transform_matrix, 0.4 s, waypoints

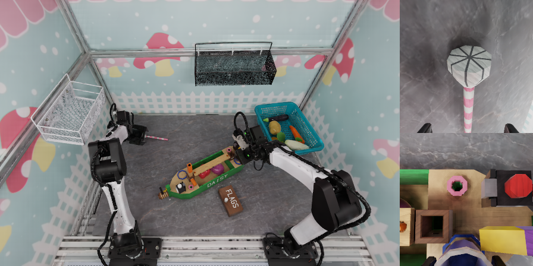R 366 -142 122, 46 24 -86, 49 -87 2, 42. L 531 352 52, 51 -28 -81, 81 -17 57, 54. Camera -118 47 886, 63 0 -78, 0 -100 0
right matrix: 0.739 0.493 0.459 0.366 0.431 -0.870 0.240 -0.142 0.517 0.020 -0.856 0.122; gripper: 0.042
left matrix: 0.300 0.807 0.510 0.531 0.944 -0.173 -0.281 0.352 -0.139 0.565 -0.813 0.052; gripper: 0.054

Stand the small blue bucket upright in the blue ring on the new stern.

right matrix: 0.744 0.493 0.450 0.364 0.434 -0.870 0.235 -0.143 0.508 0.020 -0.861 0.119; gripper: 0.000
left matrix: 0.301 0.806 0.510 0.531 0.943 -0.174 -0.282 0.352 -0.139 0.566 -0.813 0.052; gripper: 0.055
